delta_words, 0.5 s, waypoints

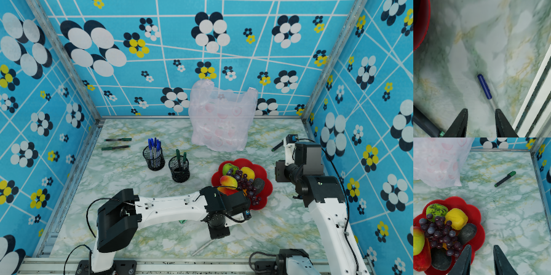R 259 644 398, 0 72 70, 100 0 0, 25. L 39 820 243, 11 99 2, 21 -1 -98, 30. Camera 885, -1 77 63, 100 1 0

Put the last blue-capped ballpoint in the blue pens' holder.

R near 1 tipaway 0 open 1 L left 6 down 18 near 11 tipnear 1 tipleft 7 open 1
